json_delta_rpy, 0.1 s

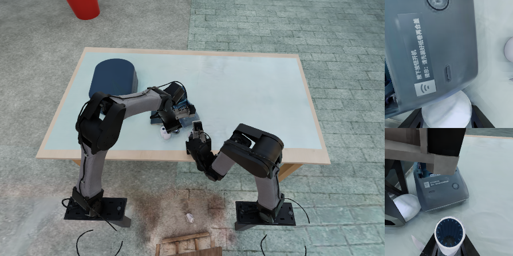R 314 -47 31, 90 18 -39, 20 -98 1, 25. L 357 45 14, 8 -21 -97, -92 -39 0, 55. Camera -132 -27 843, 51 -1 -86, 2 -100 2

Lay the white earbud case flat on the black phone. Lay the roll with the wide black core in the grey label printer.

{"right": {"position": {"x": 0.4, "y": 0.7, "z": 9.4}, "rotation": {"roll": 0.5, "pitch": 0.3, "yaw": -0.5}, "grip": 0.21}, "left": {"position": {"x": -0.9, "y": 2.0, "z": 10.9}, "grip": 0.53}}
